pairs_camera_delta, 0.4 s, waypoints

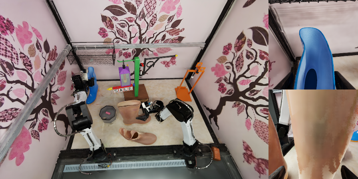R 14 182 842, -97 13 -18, -22 -74 64, 88. L -391 -101 940, 0 -55 83, 100 5 3, 69. Camera 911, 0 -64 -77

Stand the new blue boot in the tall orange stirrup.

R: position x=+0 y=+0 z=+0 rotation rx=+0.2 ry=+0.0 rz=+0.0 grip=+1 | L: position x=-1 y=-3 z=-1 rotation rx=+1.0 ry=-1.2 rz=+0.4 grip=-61
